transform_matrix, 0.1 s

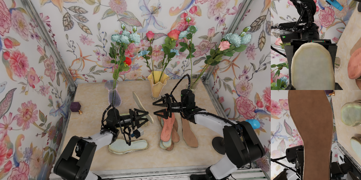R 343 -44 216, 10 98 -15, -21 -13 -97, 74. L 290 14 222, 15 -99 0, -25 -4 -97, 49. Camera -80 79 883, 65 -2 -76, -5 -100 -2
right matrix: 0.973 -0.209 0.099 0.343 -0.127 -0.129 0.983 -0.044 -0.193 -0.969 -0.152 0.216; gripper: 0.074
left matrix: -0.956 -0.252 0.151 0.290 -0.146 -0.040 -0.988 0.014 0.255 -0.967 0.001 0.222; gripper: 0.049

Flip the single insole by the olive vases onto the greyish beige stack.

right matrix: 0.917 -0.261 0.301 0.332 -0.383 -0.368 0.848 -0.109 -0.111 -0.893 -0.437 0.213; gripper: 0.075
left matrix: -0.812 -0.543 0.214 0.277 -0.260 0.009 -0.966 0.026 0.522 -0.840 -0.149 0.234; gripper: 0.034
